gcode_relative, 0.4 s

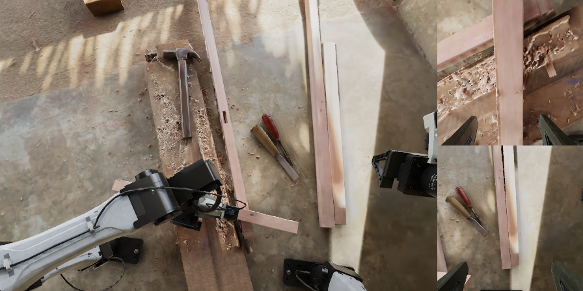R 278 -353 307, 46 1 -89, 1 -100 -1, 92. L 155 42 143, -3 -25 -97, -99 12 0, 69. Camera 148 -13 771, 26 5 -96, 12 -99 -1

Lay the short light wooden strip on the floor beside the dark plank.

T2 G91 G1 X0.5 Y-0.9 Z-10.1 A0.0 B0.0 C0.0 S69.6
